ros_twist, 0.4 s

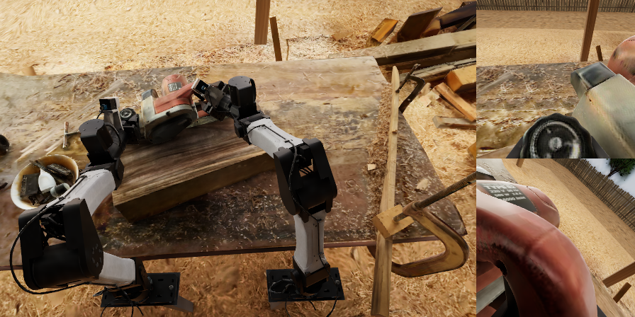R 532 41 229, 72 65 -24, 67 -55 50, 57. L 454 280 216, 97 -4 -22, -4 -100 -1, 50. Camera -101 -49 826, 54 -1 -84, -3 -100 -1

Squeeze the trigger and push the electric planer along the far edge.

right_twist: {linear: {x: -0.009, y: 0.024, z: 0.000}, angular: {x: 0.00, y: -0.01, z: 0.00}}
right_gripper: {position: 0.053}
left_twist: {linear: {x: -0.008, y: 0.026, z: 0.001}, angular: {x: 0.00, y: -0.01, z: -0.01}}
left_gripper: {position: 0.039}
